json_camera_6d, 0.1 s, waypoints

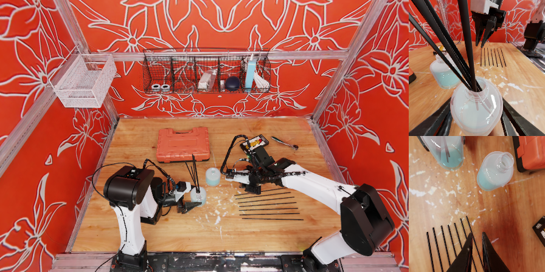R 155 201 868, -38 40 83, 14 -86 48, 16. L -31 252 882, 96 -6 27, 22 74 -63, 67. Camera 877, 0 -65 -76
{"right": {"position": [0.155, 0.201, 0.868], "rotation": [-0.914, -0.300, -0.274, 0.139, -0.864, 0.483], "gripper": 0.016}, "left": {"position": [-0.031, 0.252, 0.882], "rotation": [0.161, -0.668, -0.726, 0.218, 0.742, -0.634], "gripper": 0.067}}

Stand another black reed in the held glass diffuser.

{"right": {"position": [0.205, 0.221, 0.890], "rotation": [-0.992, 0.009, -0.125, -0.085, -0.784, 0.615], "gripper": 0.016}, "left": {"position": [-0.031, 0.251, 0.881], "rotation": [0.161, -0.666, -0.728, 0.220, 0.744, -0.631], "gripper": 0.059}}
